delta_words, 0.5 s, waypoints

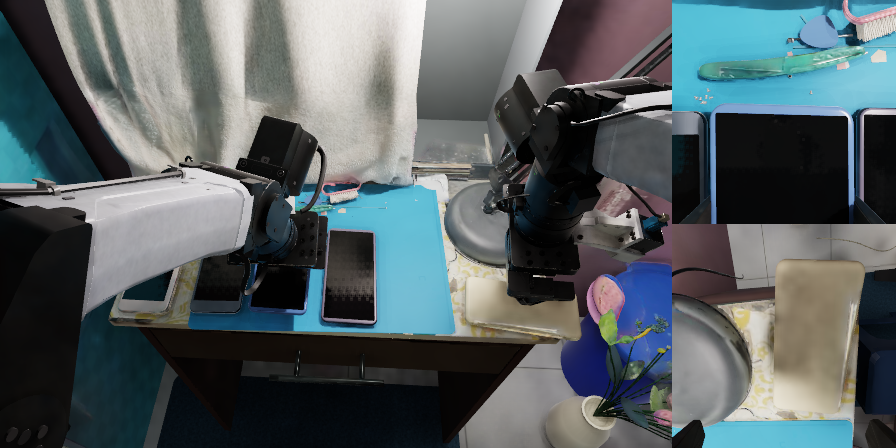R 224 490 297, 13 99 9, -14 11 -98, 94. L -74 536 350, 3 91 42, 100 -1 -6, 74. Camera 581, -1 81 59, 100 1 0

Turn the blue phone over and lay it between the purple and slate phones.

R right 5 down 15 near 16 tipnear 6 cw 2 tipright 2 open 1 L tipaway 0 close 11
